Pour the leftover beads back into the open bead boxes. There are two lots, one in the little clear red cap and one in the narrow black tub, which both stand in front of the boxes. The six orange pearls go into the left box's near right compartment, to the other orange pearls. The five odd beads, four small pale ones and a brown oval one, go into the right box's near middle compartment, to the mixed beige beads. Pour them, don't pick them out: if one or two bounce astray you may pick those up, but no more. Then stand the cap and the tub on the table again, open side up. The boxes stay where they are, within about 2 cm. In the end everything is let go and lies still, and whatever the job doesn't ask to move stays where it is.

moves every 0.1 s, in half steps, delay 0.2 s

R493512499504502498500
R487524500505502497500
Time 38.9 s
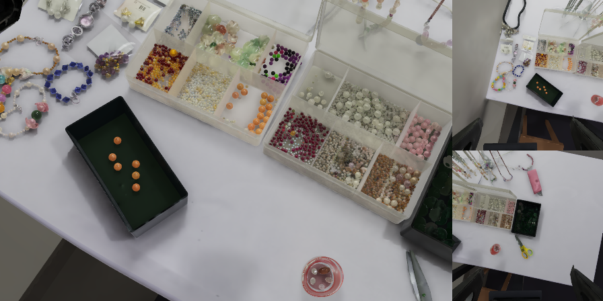C570 R559575267516588544594500466092 L455575304518588544594499465092

R471540497512506493500
R456548494519506492500
R458544489517508493500
R459548488517512493500
R457554492517514493500
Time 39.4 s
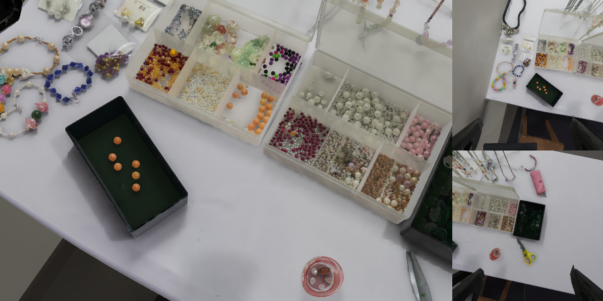C570 R554584267519585549594499467092 L455575304518588544594499465092

R458558489515514494500
R461554487517516493492
R462556489519518492492
R466554487517518493500
R468554488519520492494
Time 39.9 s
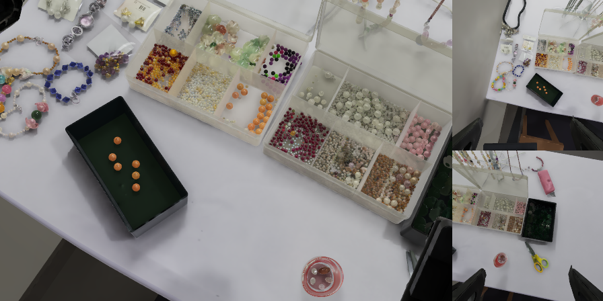C570 R543597266524578558594497465086 L455575304518588544594499465092

R470554491520522491494
R472550490520522491500
R477548492523524492494
R477550494525526491494
R478546494526526493500
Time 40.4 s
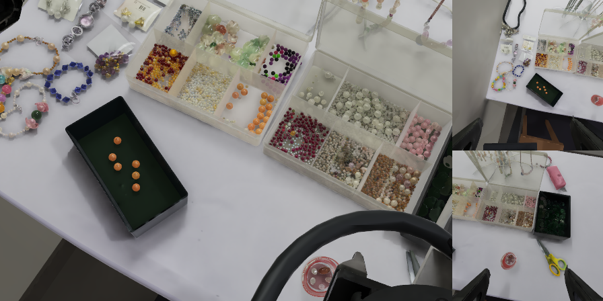C570 R532610263528571565593496464077 L455575304518588544594499465092

R482546496529526491500
R482550501532528492500
R485550501531526490500
R489548506534526491495
R497540511535524493495
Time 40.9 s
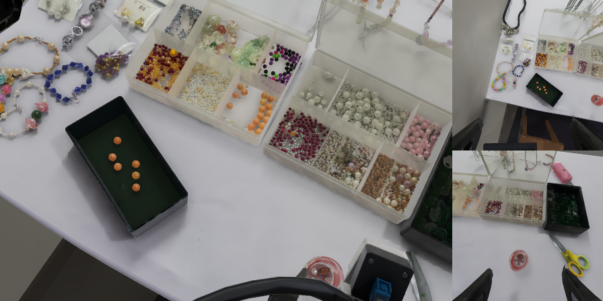C570 R523625262536562570591494458073 L455575304518588544594499465092

R500532509532520492500
R502524508527516492500
R501512506524512494500
R507506508521510493500
R507504510519508494500
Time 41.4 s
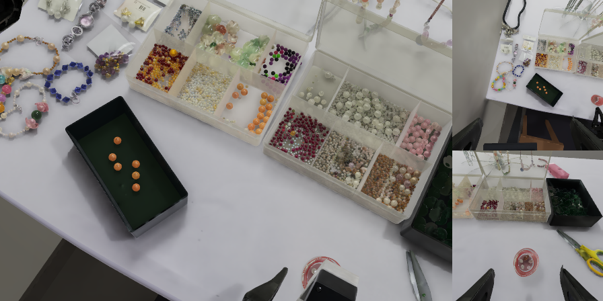C570 R521636264546550573586495449069 L455575304518588544594499465092

R509504509517506493500
R510504506514506492500
R510504506513506491500
R511506508510506490500
R510504506510504490500
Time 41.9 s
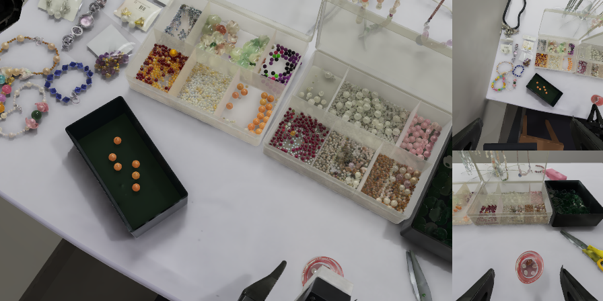C570 R521640266549543576584499446069 L455575304518588544594499465092

R511498503506504490500
R512494501504504491500
R509490500505504493500
R509492500503502494500
R507492501503502494500
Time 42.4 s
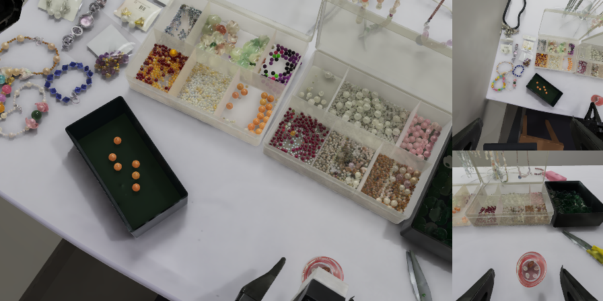C570 R521641267550539577584500445069 L455575304518588544594499465092

R507492501504502495500
R505492502504502495500
R504494500
R503498501
hold
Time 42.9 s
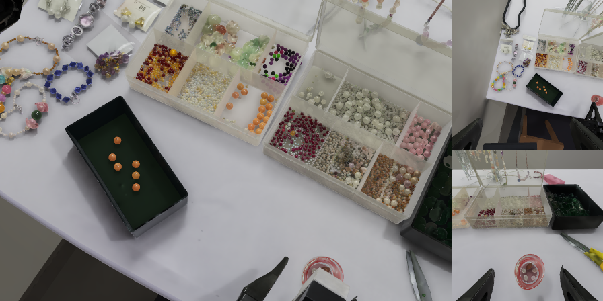C570 R521641267552537577583499445069 L455575304518588544594499465092

hold
hold
hold
R505510502
R509520504
R515528506
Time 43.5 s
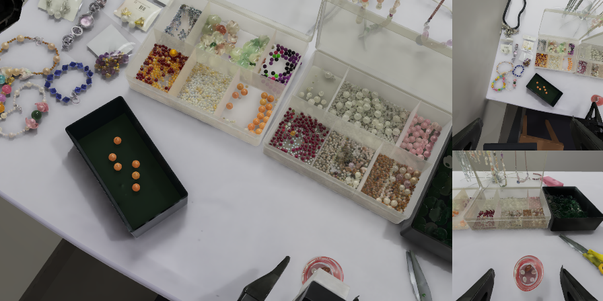C570 R522640267552536577583499445069 L455575304518588544594499465092

R513530507493498495500
R508528507490496494500
R506526506488496495500
R501524506489496497500
R500522509493494499500
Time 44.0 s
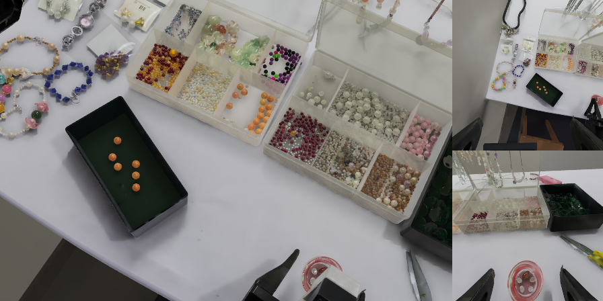C570 R525644269554534577582501442069 L455575304518588544594499465092

R499522510494494501500
R500524509490494499500
R497520506490494499500
R493514504493494499500
R492508502495494503500
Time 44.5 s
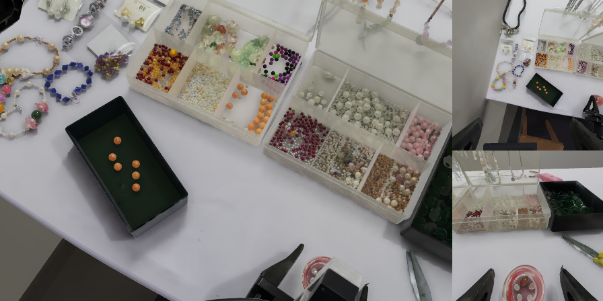C570 R526647271554534577582500442069 L455575304518588544594499465092

R492508502496494502500
R490506503497494504500
R492506502496496502500
R494506501
R495504503
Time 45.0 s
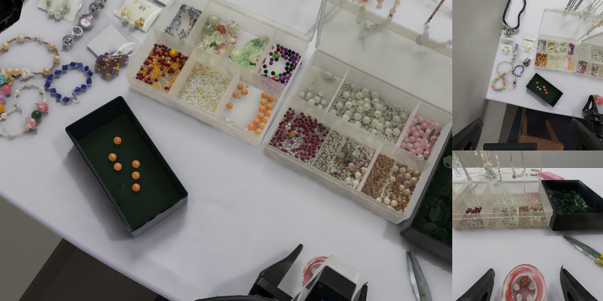C570 R526648271554535577582498443069 L455575304518588544594499465092

R495500503
R495500503
R497498504
R497498504
R497498504
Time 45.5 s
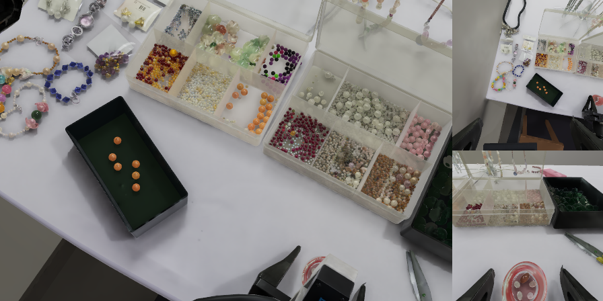C570 R525649271553537577583497444069 L455575304518588544594499465092

R497498504
R497498504
R497498504
R497498504
R497498504
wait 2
R500500500501500502462
R500500500501500502462
R502500499500500500484
R502500499498500501491
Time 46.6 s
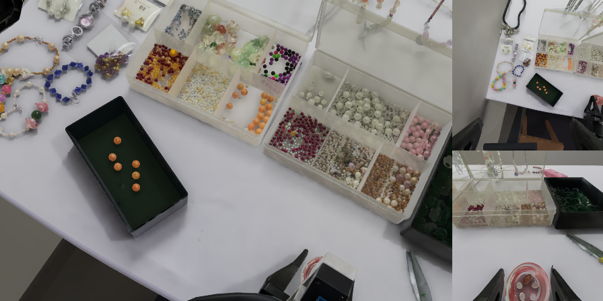C570 R525648271552536577583498444044 L455575304518588544594499465092

R501502497498500501491
R502500499500500500491
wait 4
R495486507504500503490
R489470517508500507490
R495448528504498500490
R499434537498496492490
R507430546490492481490
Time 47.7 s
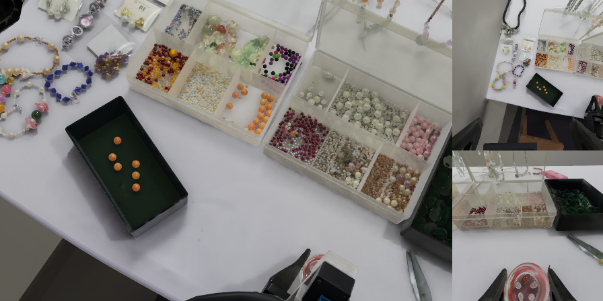C570 R525646272552536577583500444041 L455575304518588544594499465092

R509432554484488475490
R512446560476484468490
R512458564469480464490
R512468569466478462490
R512474573466478462490
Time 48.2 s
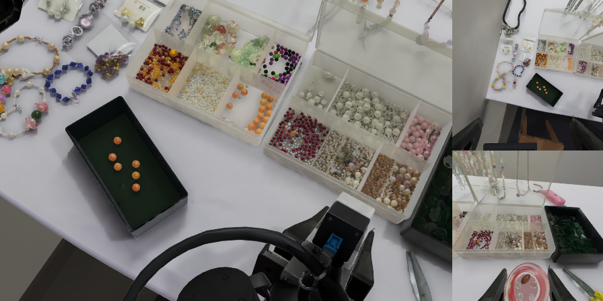C570 R529634281555536575583487446041 L455575304518588544594499465092

R513484575467478461490
R515494574466478462490
R505498552476482472490
R503498551480482476490
R503502548481484478490
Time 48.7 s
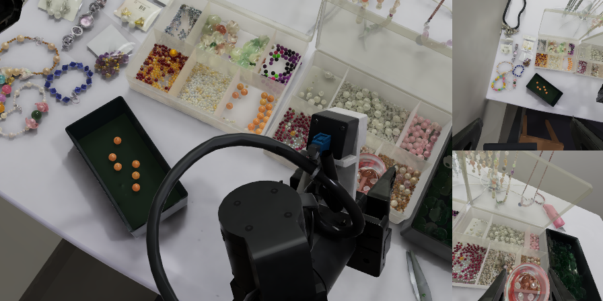C570 R534631294556539573581460458041 L455575304518588544594499465092

R504504546485488481490
R501504540486488483490
R501508536487490484490
R500506534491492487490
R499504528493492490490
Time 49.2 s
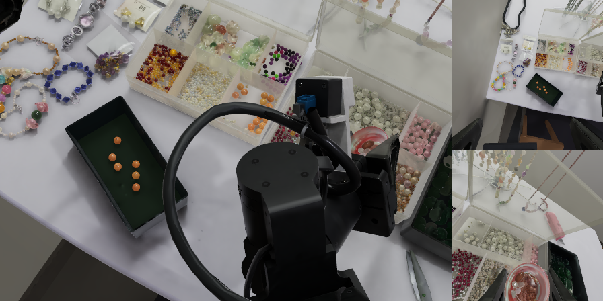C570 R536632301556540572578446469041 L455575304518588544594499465092

R499504523495494491490
R497504515496494493490
R495508507495496496490
R496508500495496498490
R497510499
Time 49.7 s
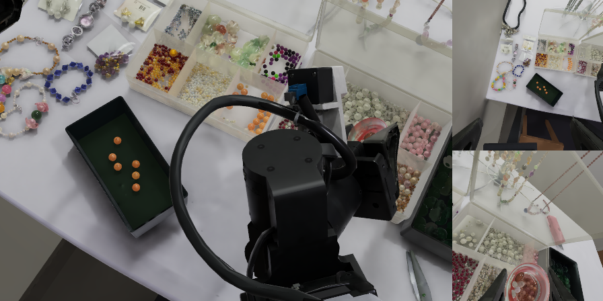C570 R537634303556540572575440474041 L455575304518588544594499465092

R496510500
R497510499
R497508499
R497508499
R497508499
R497508499
R497508499
R499508498
R499506498
R499504498
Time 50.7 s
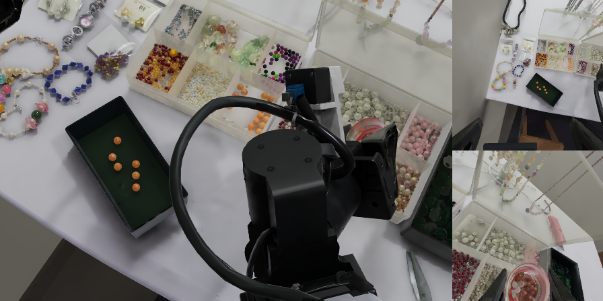C570 R536634303556540573576439476041 L455575304518588544594499465092

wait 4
R499502498494496494490
R499502498491494487490
R499502498478484471490
R500500500467478456490
R500500500459470445490
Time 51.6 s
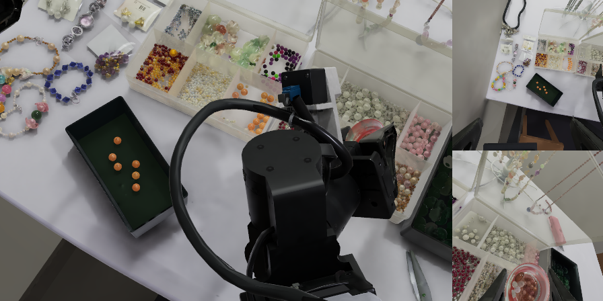C570 R536635303555541572574436480041 L455575304518588544594499465092

R500498500456468440490
R500498500456468440490
R498498501457468441490
R498498501463472448490
R498498501465474453490
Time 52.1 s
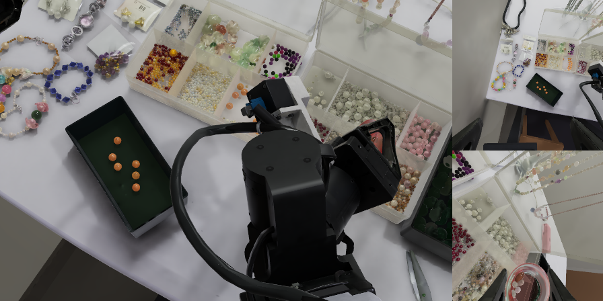C570 R537635303556541572550414510041 L455575304518588544594499465092

R498498501470478457490
R498496501473480462490
R500496500476482465490
R501496502478484468490
R498496501480486472490
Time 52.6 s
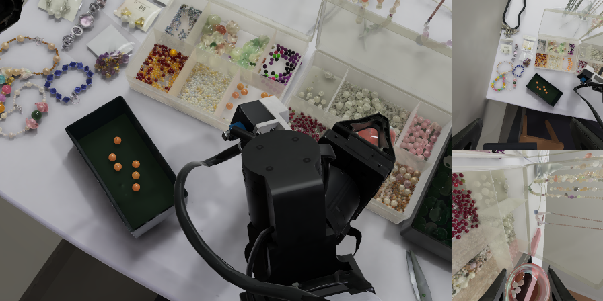C570 R537635303556541572523409535041 L455575304518588544594499465092

R498496501482486476490
R498496501485488476490
R499494503486488478490
R499496503486488478490
R498496501486488478490
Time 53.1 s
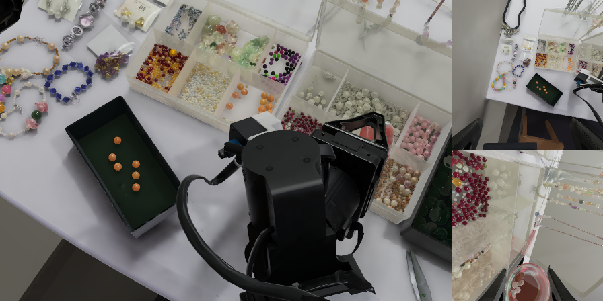C570 R537635303556541572505412547041 L455575304518588544594499465092

R498496501486488478490
R498496501487488480490
R498496501487490480490
R498496501486488478490
R498496501486488478490
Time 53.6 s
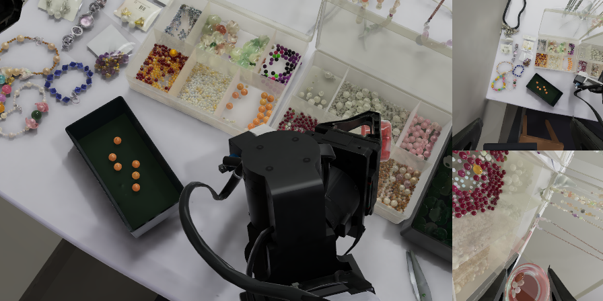C570 R537635303556541572490417555041 L455575304518588544594499465092

R498496501486488478490
R498496501486488478490
R498496501486488478490
R498496501485488476490
R498496501485488476490
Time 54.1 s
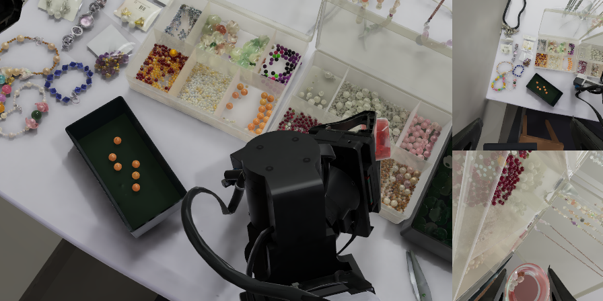C570 R537635303556541572475425562041 L455575304518588544594499465092

R501496502486490478490
R501496502488490482490
R499496503492494486490
R498496501495496491490
R498496501
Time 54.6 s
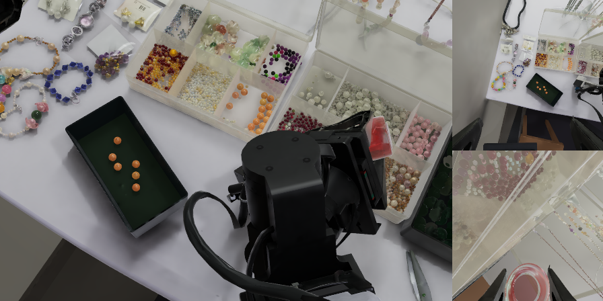C570 R537635303556541572462435566041 L455575304518588544594499465092

R499494503
R499494503
R499494503
R499494503
R499494503
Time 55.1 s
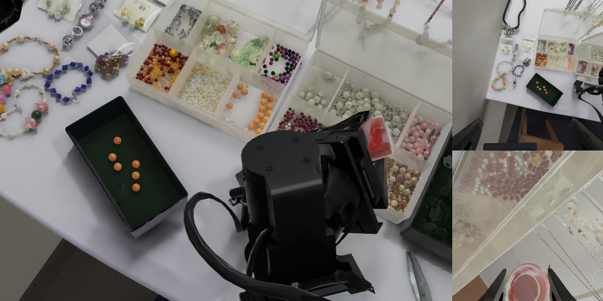C570 R537635303556541572460437567041 L455575304518588544594499465092

R499494503
R499494503
R499496503
R499496503
R499496503
R499496503
R499496503
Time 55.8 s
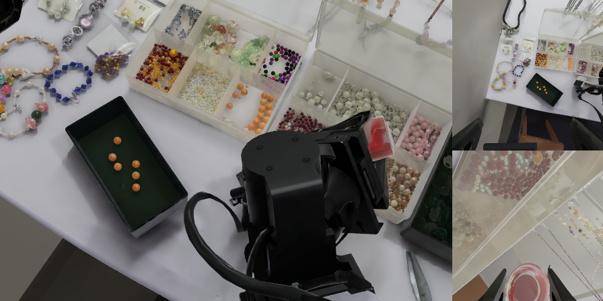C570 R537635303556541572460438567041 L455575304518588544594499465092

R497496504
R497496504
R499496503
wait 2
R498498501508504511490
R498498501516510521490
R498500501536524546490
R498498501552536567490
R500500500565546587490
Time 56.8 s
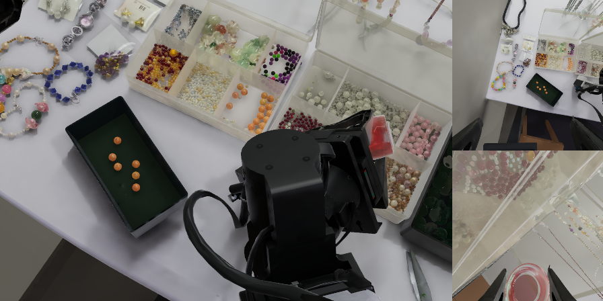C570 R537635303556541572465433566041 L455575304518588544594499465092

R499500498573552597490
R500500500579554603490
R500498500580556607490
R499500498579554603490
R499500498576554602490
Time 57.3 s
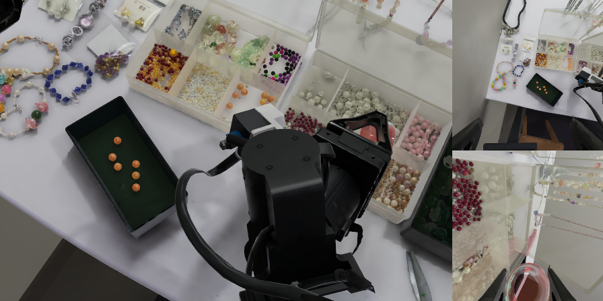C570 R537635303556541572520409536041 L455575304518588544594499465092

R501500497567548591490
R502498499563544582490
R490486481550530566490
R478474464540520553490
R473472442536516546490
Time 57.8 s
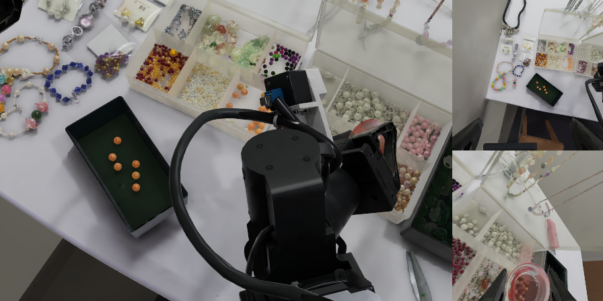C570 R537635303556541572569429487041 L455575304518588544594499465092

R477486424533518544490
R485508413529520541490
R487518409529522541490
R492536409525522539490
R494548413522522536490
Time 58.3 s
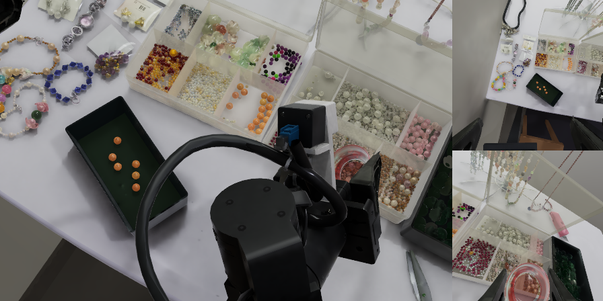C570 R530630293551539577583454468041 L455575304518588544594499465092

R502544428515520528490
R502544433521522530490
R502544433523522531490
R507540442519520526490
R512542450517518523490
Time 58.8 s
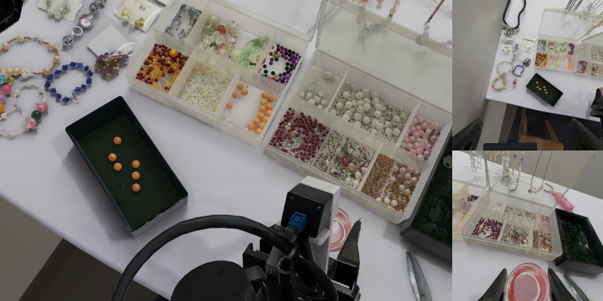C570 R525637280549539578587475457041 L455575304518588544594499465092

R512540459516516521490
R514546458510514515490
R516538462509514513490
R516530466508512511490
R519520472506510506490
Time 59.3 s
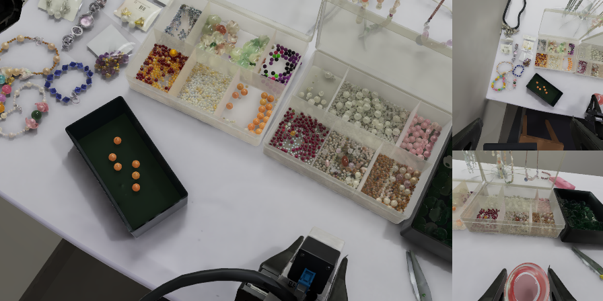C570 R523644274549538578586491450041 L455575304518588544594499465092

R519518476504508503490
R518520479503506501490
R520524478
R522516481499506498490
R522506486499508498490
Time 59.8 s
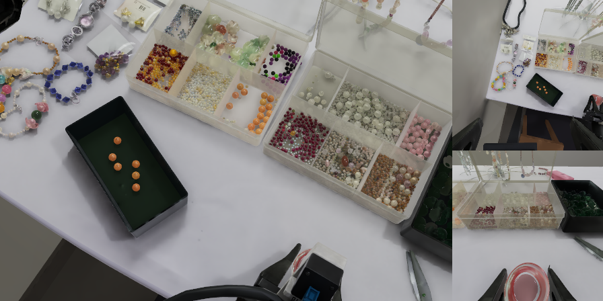C570 R523647273550537578585499447041 L455575304518588544594499465092

R521502489500508500490
R519500490502506499490
R517500489
R518502488
R519504485498506496490
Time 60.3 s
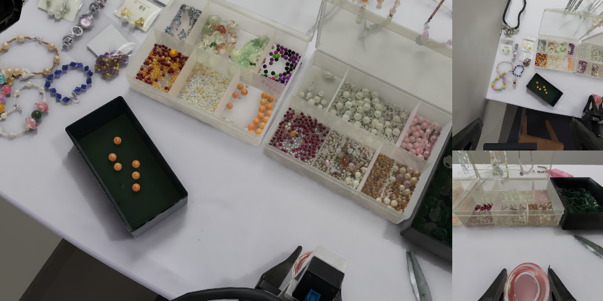C570 R523648273550537578584499446041 L455575304518588544594499465092

R521506484495504496490
R519504485496504497490
R513502491
R507500496
R504500498
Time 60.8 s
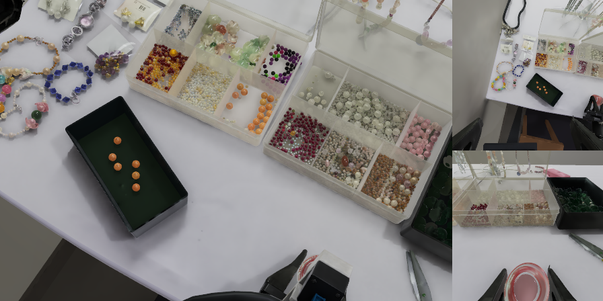C570 R524648272551537577584498445041 L455575304518588544594499465092

hold
hold
hold
hold
hold
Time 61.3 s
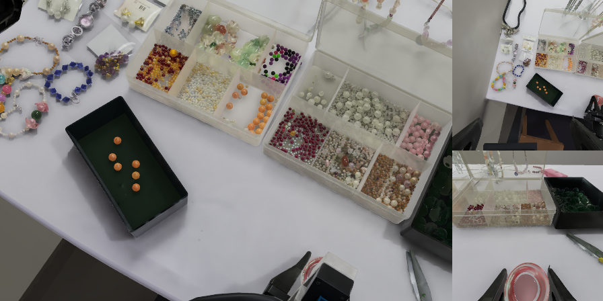C570 R525648271552537577583498445041 L455575304518588544594499465092

R496496502503500501536
R497494504504500503536
R491492505504498503520
R488492507
R486488508
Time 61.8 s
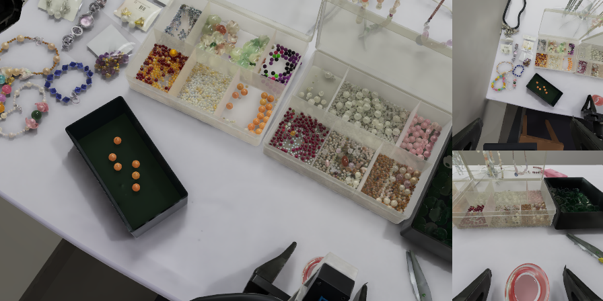C570 R525648271552537577583499444076 L455575304518588544594499465092

R482484510504496503500
R478462510507498505500
R478448505506498503500
R470424507511492508500
R465410507513488511500
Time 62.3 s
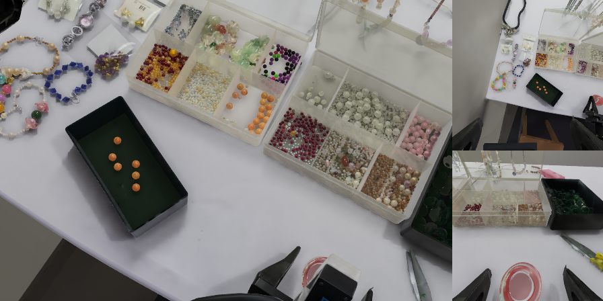C570 R526646269553538576583494444076 L455575304518588544594499465092

R465414512507478510500
R463420520503470510500
R445438528495458503500
R431448533487448498500
R414466539482444492505
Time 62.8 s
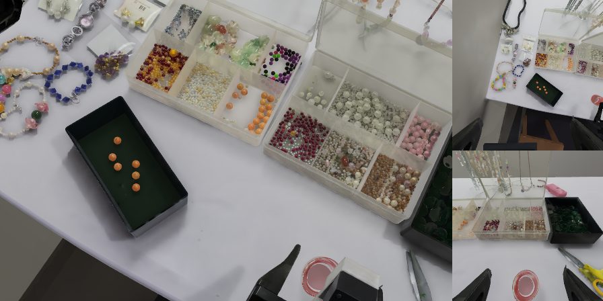C570 R524631269544537582588502452076 L455575304518588544594499465092

R406476542479440491505
R398480546482440492506
R391482550485440497505
R414482538490454499500
R414486538490454499500
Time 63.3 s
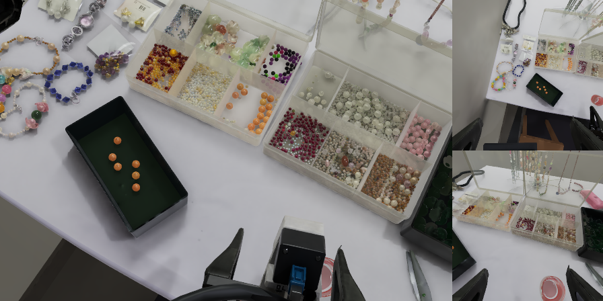C570 R511627275520545587598497480083 L455575304518588544594499465092

R407486543494452501500
R417484540496458502500
R414494539494454501506
R407498543492450502506
R422494536494458501500
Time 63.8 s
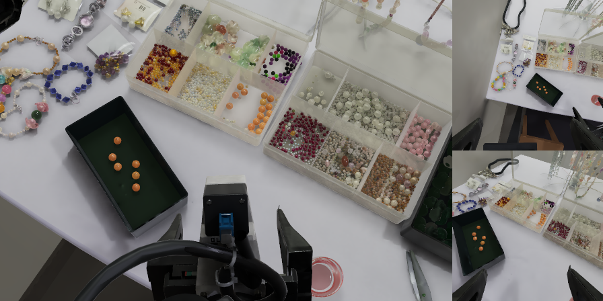C570 R499628281500551586600495503087 L455575304518588544594499465092

R421500534496454502500
R423502535497454504500
R429504532496458502500
R435504526496458502500
R439502526497460504500
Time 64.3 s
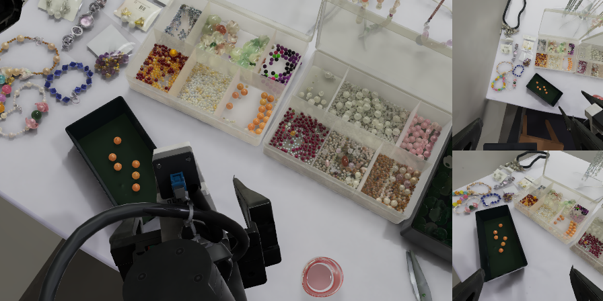C570 R489632286482557580597496524091 L455575304518588544594499465092

R445504525499462503500
R448502521500466504500
R455496518502472504500
R459494517502474504500
R465494519503476505500
